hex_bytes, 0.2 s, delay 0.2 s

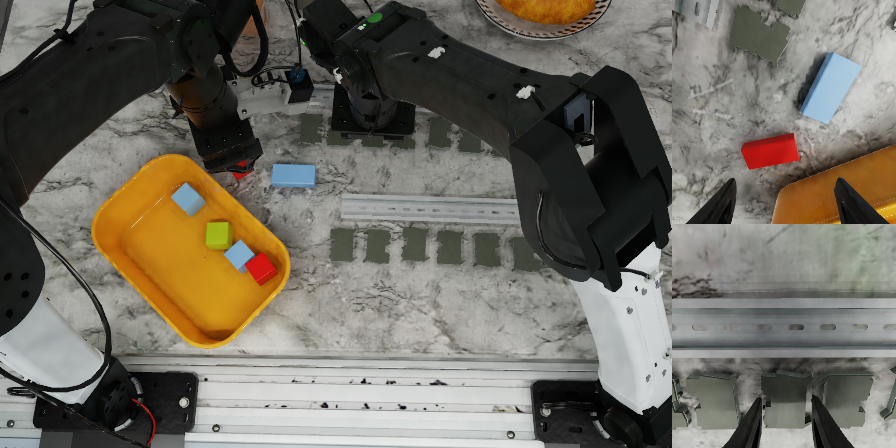R 18 695 360, 3 98 17, 100 -1 -10, 33. L -161 636 316, 7 100 2, 33 0 -94, 70. Camera 712, -5 95 30, 100 5 0

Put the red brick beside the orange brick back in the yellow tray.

80B80970E8027FB7FE7F880C7ED84C8027D47BA3B1
